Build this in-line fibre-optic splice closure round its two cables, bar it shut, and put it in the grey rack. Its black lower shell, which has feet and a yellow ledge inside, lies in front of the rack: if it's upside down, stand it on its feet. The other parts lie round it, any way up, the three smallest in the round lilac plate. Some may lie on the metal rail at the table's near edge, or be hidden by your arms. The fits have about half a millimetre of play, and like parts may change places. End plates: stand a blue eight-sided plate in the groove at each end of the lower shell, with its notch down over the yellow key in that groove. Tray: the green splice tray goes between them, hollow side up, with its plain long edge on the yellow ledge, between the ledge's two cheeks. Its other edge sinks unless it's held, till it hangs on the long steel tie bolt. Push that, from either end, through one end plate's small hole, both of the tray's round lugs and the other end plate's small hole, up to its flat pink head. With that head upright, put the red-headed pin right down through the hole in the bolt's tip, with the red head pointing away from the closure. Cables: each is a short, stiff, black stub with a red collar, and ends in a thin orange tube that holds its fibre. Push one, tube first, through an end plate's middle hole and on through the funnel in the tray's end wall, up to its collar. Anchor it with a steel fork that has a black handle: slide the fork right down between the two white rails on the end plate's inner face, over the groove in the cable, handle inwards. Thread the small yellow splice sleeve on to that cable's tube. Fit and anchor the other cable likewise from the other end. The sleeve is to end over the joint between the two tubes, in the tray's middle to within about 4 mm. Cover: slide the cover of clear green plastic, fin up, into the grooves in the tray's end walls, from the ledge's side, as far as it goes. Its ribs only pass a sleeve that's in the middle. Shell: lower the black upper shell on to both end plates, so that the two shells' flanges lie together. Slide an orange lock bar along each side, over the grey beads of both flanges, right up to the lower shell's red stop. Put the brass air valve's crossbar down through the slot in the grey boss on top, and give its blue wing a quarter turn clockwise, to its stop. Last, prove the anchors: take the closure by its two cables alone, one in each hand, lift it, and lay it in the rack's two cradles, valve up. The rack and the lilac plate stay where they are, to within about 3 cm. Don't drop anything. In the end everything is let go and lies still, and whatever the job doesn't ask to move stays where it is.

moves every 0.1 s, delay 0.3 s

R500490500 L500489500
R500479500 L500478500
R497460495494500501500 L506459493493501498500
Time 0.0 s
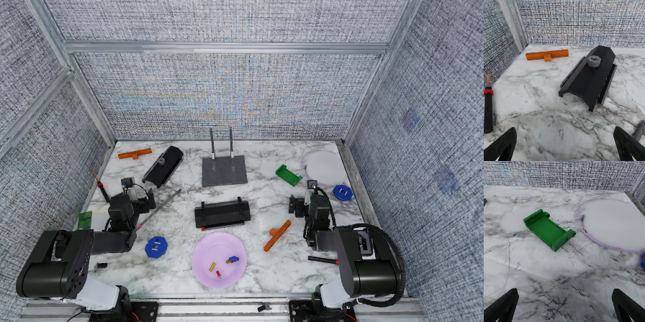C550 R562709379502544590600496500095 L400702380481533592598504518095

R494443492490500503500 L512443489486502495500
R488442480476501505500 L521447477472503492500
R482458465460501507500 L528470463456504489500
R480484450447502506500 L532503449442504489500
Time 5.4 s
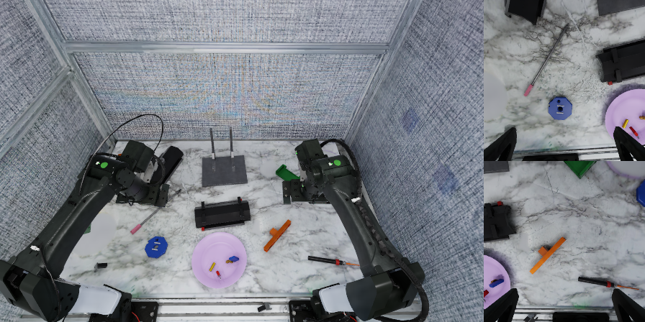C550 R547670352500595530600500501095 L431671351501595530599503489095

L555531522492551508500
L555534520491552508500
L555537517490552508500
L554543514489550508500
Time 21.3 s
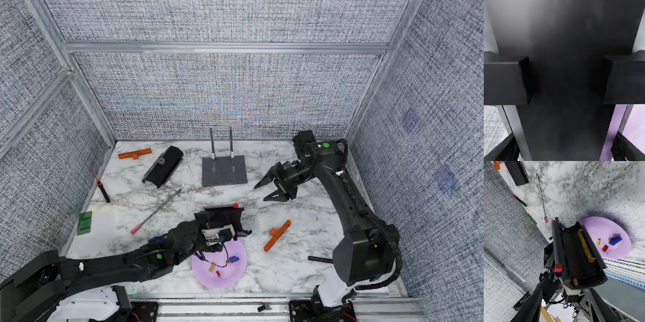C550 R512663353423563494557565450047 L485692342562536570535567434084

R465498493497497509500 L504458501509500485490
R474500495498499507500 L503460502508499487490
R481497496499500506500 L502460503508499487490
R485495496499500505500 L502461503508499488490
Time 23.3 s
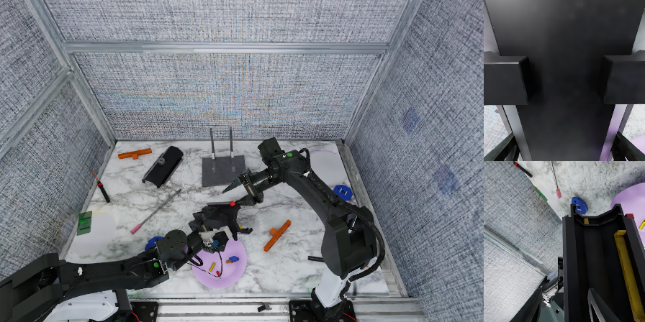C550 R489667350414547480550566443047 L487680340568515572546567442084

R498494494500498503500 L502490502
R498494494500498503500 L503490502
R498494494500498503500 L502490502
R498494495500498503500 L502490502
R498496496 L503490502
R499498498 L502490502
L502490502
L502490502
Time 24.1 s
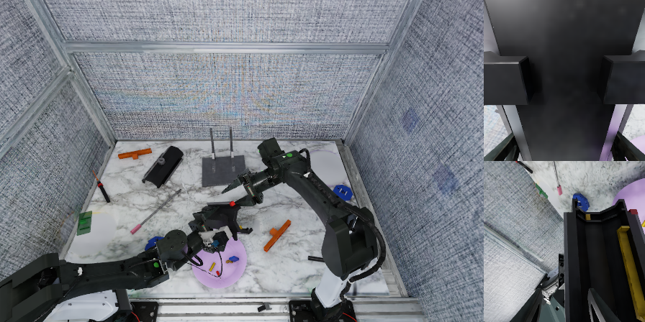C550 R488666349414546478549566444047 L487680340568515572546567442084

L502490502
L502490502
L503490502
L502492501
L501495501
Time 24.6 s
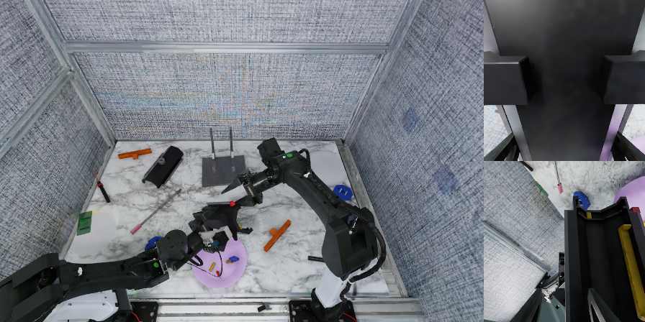C550 R488666348413545478549566444047 L487680340568514572547567443084

hold
hold
hold
R496501499
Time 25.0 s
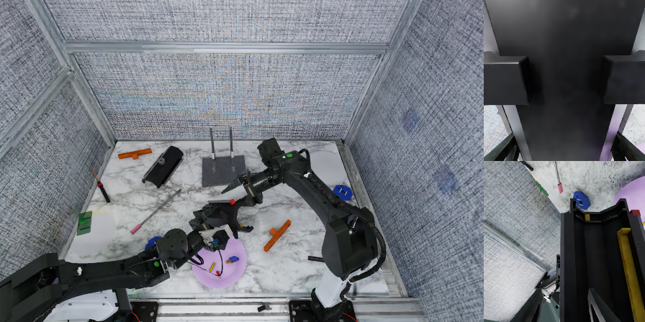C550 R488666348413545478549567444047 L488678341568512572548567443084

R492503499
R489505498
R487506499
R488505501
R488505502
R491504503
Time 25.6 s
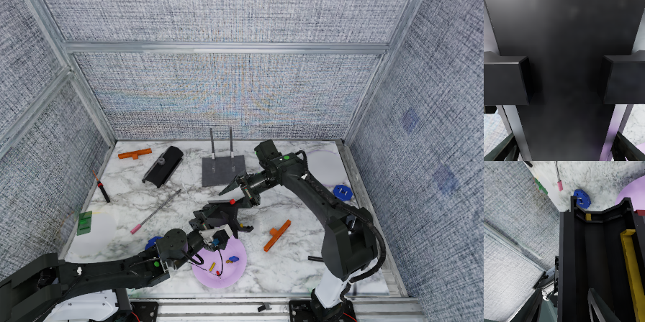C550 R486667347413544476549568445047 L488678341568512572548567443084

R493505504
R496504505500503499500
R498503506500503499500
R500502506500503498500
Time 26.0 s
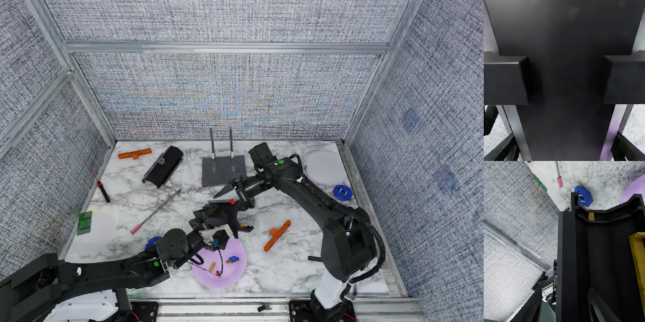C550 R482668345413543475549568445047 L488678341568512572548567444084

R500501505500502498500
R500502505500502498500
R500502504500502498500
R500502504500502498500
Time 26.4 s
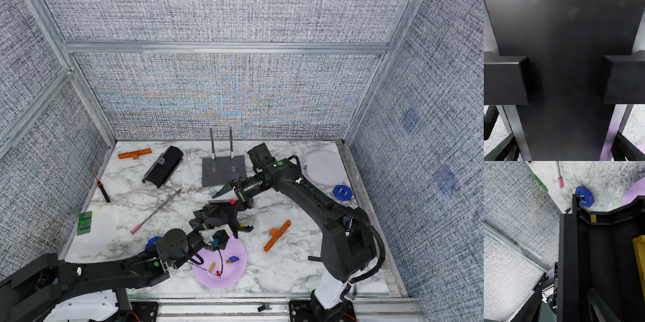C550 R481668346413543476549568445047 L488678341568512572548567444084

R500502505500502498500
R500502505500502498500
R500501504500502498500
R500501504500502498500
R500502505500502498500
R500502505500502498500
R501501505500503498500
R501500505500503498500
R501500505500503498500
R501501504500503498500
R501501504500503498500
R501501504500503498500
R501502505500503498500
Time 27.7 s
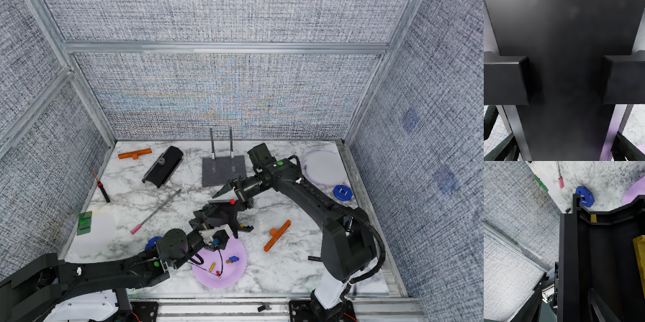C550 R481668346413542476548568445047 L488678341568512572548567444084

R501503505500503498500
R501503504500503498500
R502503504500503498500
R501502504500502498500
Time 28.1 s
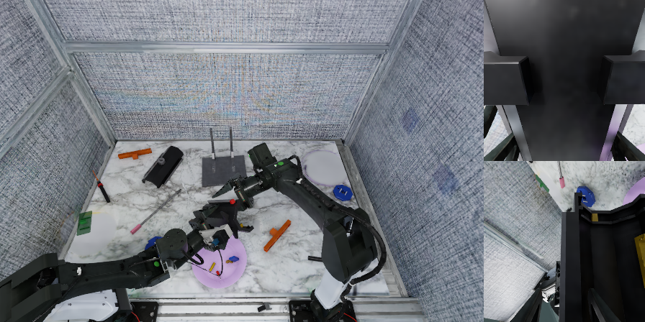C550 R481668346413542476548568445047 L488678341568512572548567444084

R501502505500502498500
R501502505500502498500
R501502505500502498500
R501502505500502498500
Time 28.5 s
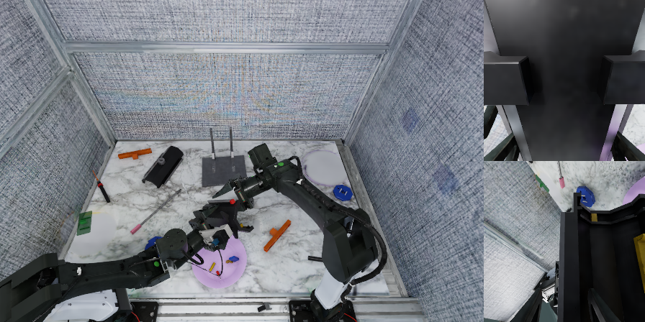C550 R481668346412542476548568445047 L488678341568512572548567444084

R501502505500502498500
R501502505
R500502504
R500501504
R500500503
R500500503
R500499503
R500499503
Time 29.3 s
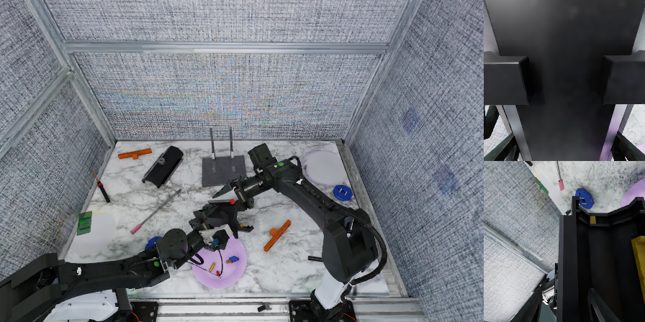C550 R481668346413543477548568444047 L488678341568512572548567444084

R500499503
R500500502
R500500502
R500500502
R500500502
R500500502
R500500502
R500500502500500499460
R500500502500500499460
R500501501500500499474
R499501502500500500484 L501503499
R499502502500500500484 L501503498
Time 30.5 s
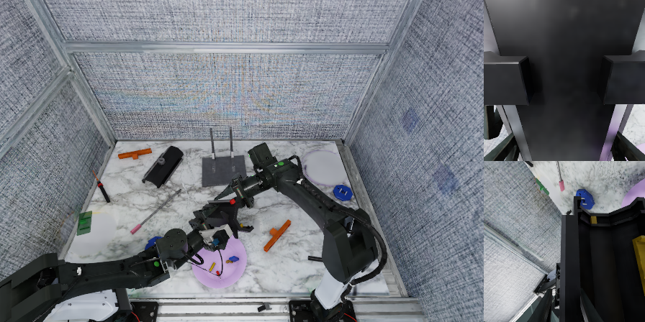C550 R482668346413544478548568444022 L488677341568512573548567444084

R499502502500500500484 L500503499
R499502502 L500503499
R499502502 L500503499
R499502502 L500503499
R499502502 L500503499
R499502502 L500503499
R500502502 L500503499
R499502502 L500503499
R499501502 L500503499
R499501501 L500503499
R500501502 L500503499
R500501502 L500503499
R500501502 L500503499
L500502499
L500502499
L500502500
L500502499
L500502499
L500502499
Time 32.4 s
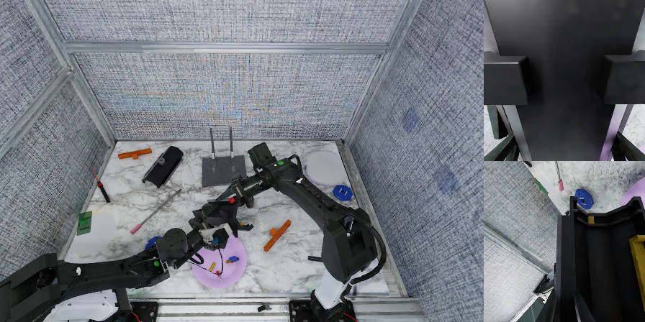C550 R481668346413544477549567444018 L487677341567512573549567444084

L500501499500501500514
L500500499500500500512
L500500499500500500511
R499497498 L500502499
R500494497 L493502492
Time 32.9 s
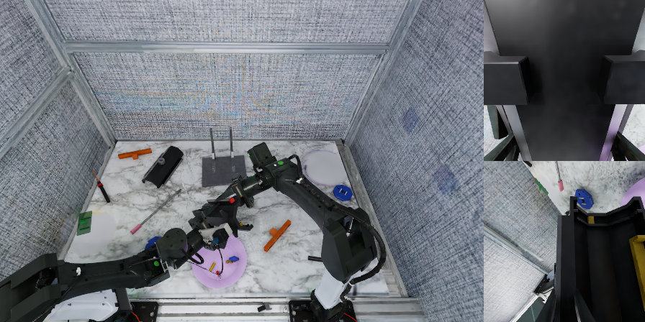C550 R481669347413545478549567444018 L487677341567511573549567444089

R500493497 L486502485
R500494497 L470505480497500507500
R500494496 L456512479493500514500
R500501497506496503490 L448527490484500528500
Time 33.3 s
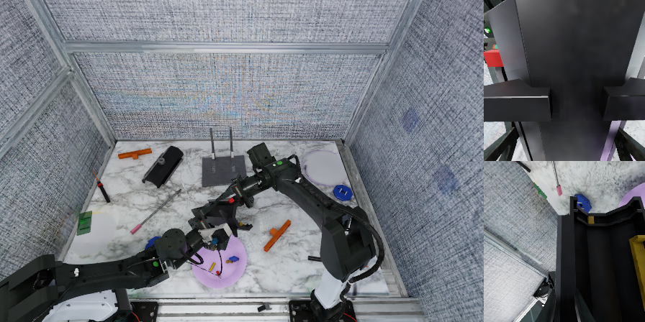C550 R481670347414546478549566444018 L487674340569509572550567444094

R501507499511494503490 L446544500474501540500
R502514500521489503490 L449557510463501545500
R502522500528485503490 L452564508454503544500
R503526500535481503490 L452568503446504535500
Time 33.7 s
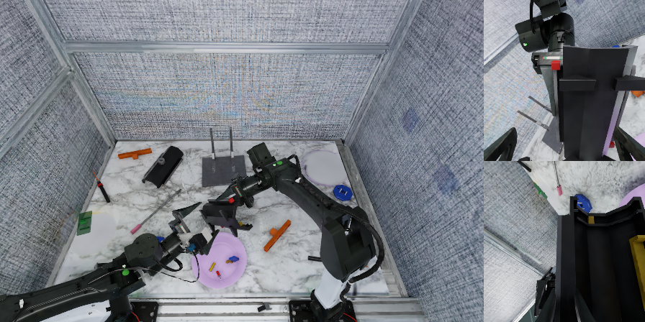C550 R481670348414546479550568446018 L475664334569508572549568445094

R503527501540478503490 L452566499442503526500
R503524502544475503490 L453558495442500514500
R503522502546474503490 L456547491445498504500
R503521502546472503490 L460536489453496496500
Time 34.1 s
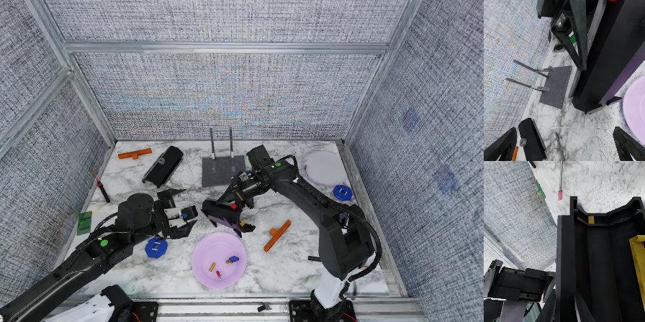C550 R482674349415549480553578468018 L461667344556546569534563430094

R502521502546471502490 L464527491460494492500
R501521502545469502490 L471523490470493491500
R500520501545468502490 L476518491477493492500
R499518500545467502490 L484514489484495494500
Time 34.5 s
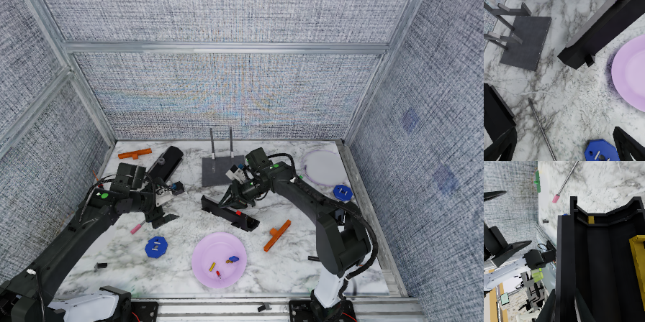C550 R483682351419556483553582521018 L443680353546579541539524411094

R498516500545466502490 L488511491488496496500
R497516500544465501490 L492510490490497497500
R497518501543465501490 L493511491490498497500
R497520501542465501490 L496511490490499498500
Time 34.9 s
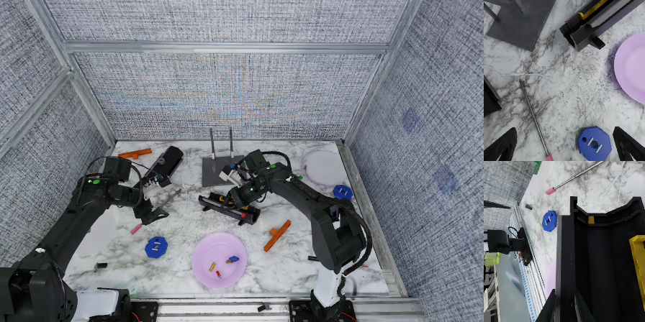C550 R484688353423562485540564565018 L434683355547582534549508413094

R496519501541465501490 L499511489490500498500
R497525500537467501490 L501510488490500498500
R498532498532469501490 L501510488490500498500
R499539497522478501490 L501510488490500498500
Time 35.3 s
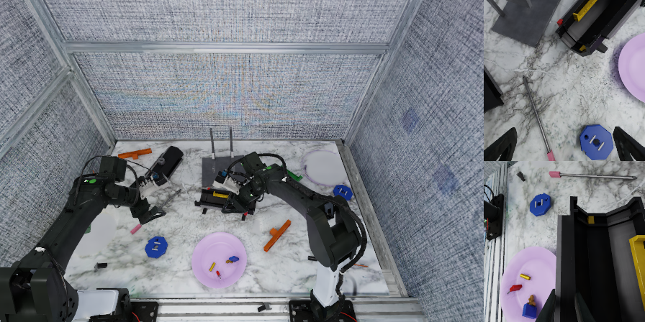C550 R484694355428568487514532593018 L432683356546581535551507415094

R499540497513486501490 L501510488490500498500
R498532497508492502490 L501510488490500498500
R496523498505494502490 L501510488490500498500
R496514498504496503490 L501508489492500498500
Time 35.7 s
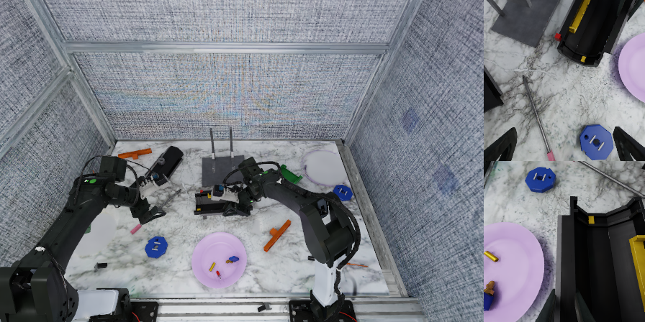C550 R484703356431572489490506599018 L432683356546581535551507415094

R495509497503497503490 L500505491494500498500
R497506495502497502490 L500502494497500499500
R497504494501497502490 L500502496
R498503493500497502490 L501502496
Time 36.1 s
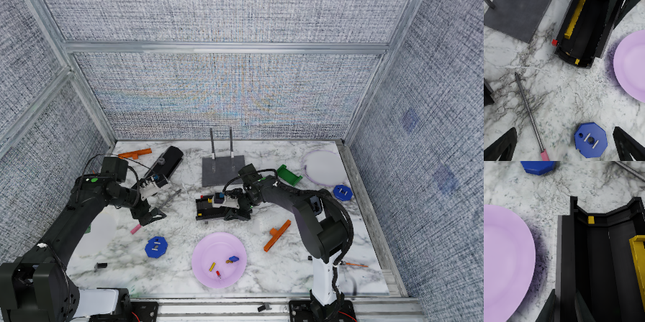C550 R484711356432572489486502599018 L432685354547583530551502414094

R498503492500497501490 L501502497
R498503491499497501490 L501502497
R499503491499497501490 L501502497
R499503491499497501490 L501501497
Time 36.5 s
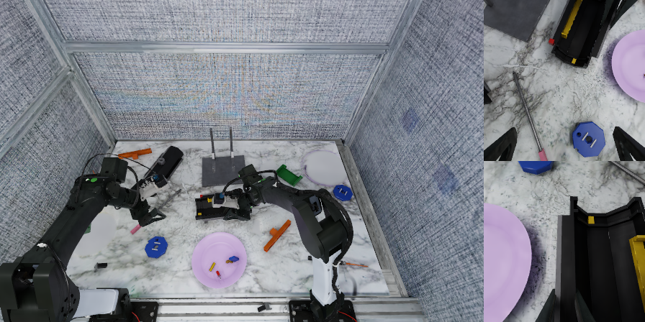C550 R483712357431572490486500599018 L432685354548583529552501414094

R499503491499497501490 L501502497
R499503491499497501490 L500502497
R498503491499497501490 L500501497
R498502492 L501501497
R498502492 L501501497
R498501493 L501501497
R499501493 L500501497
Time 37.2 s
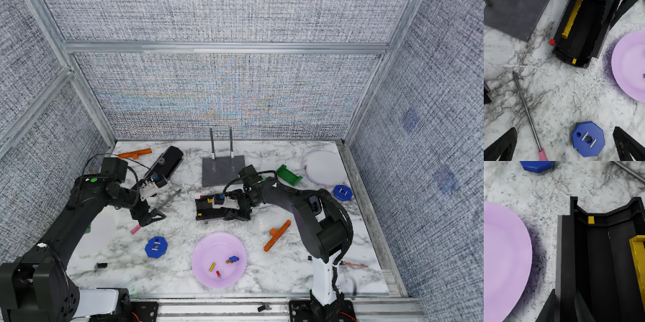C550 R484712357431572490485500599018 L432685353548583529552501414094

R499501493 L501501497
R498501493 L501501498
R498501493 L500501498
R498501493 L501501498
R499501493 L500501498
R499501493 L500501498
R499501494 L500501498
R498500495 L500501498
R498499495 L500501498
R498499495 L500501498
R498499495
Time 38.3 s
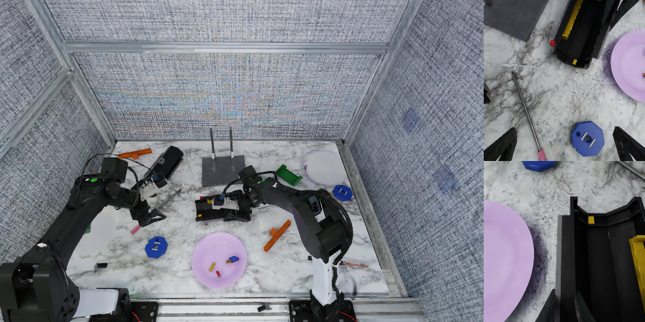C550 R484712356431572490485500599018 L432685353548583529551500414094

R498499495
R499499496
R499499496
R499499497
R499499497
R499498497
R499498498
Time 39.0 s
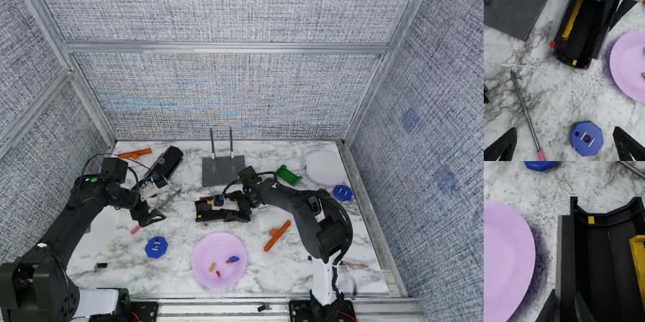C550 R483713355432572489484500599018 L432685353548583528551499414094

R498498498
R498497498
R498498498
R499498498
R499498498
R499498498
R499498498
R499498498
R499498498
R499498499
R499498499
R499498500
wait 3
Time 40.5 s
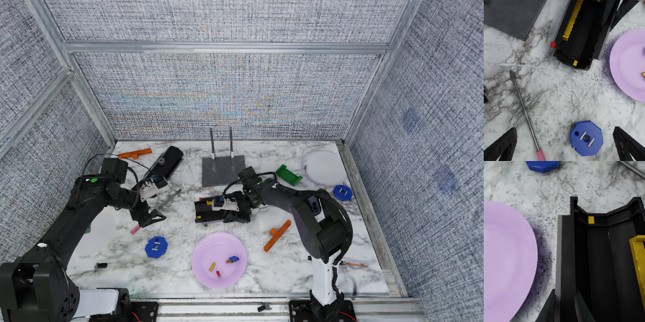C550 R483713355431571488484500599018 L432686353548583528551499414094

hold
R500501500
R500504500
R500506500
R500508500
R500509500
R500510500
R500508500
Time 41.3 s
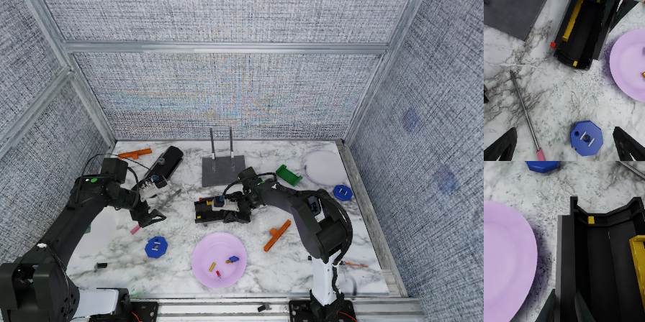C550 R483713355431571488483500599018 L432685353548583528551499414094

R500506500
R500504500
R500504500
R500504500
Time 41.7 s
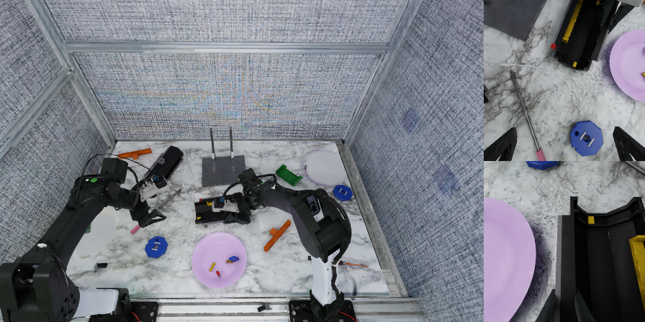C550 R483715355431571488483500599018 L432685353548583528551499414094

R501504499
R501504499
R501504499
R501504499
R500504499
R500504500
R500503500
R500503500
R500502500
R500502500
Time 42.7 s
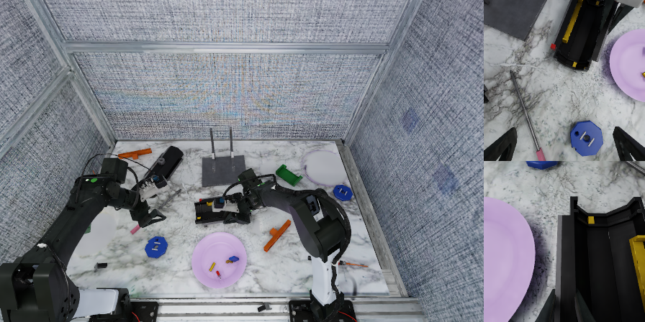C550 R483715355431571489483500599018 L432685353548583528551499414094

R500502500
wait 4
R500501500500501500540 L493498506500499500500
R500501500500501500540 L485495512500497500500
R501490499500500500540 L472490522500497500500
R503481497498500498540 L465486530500498500500
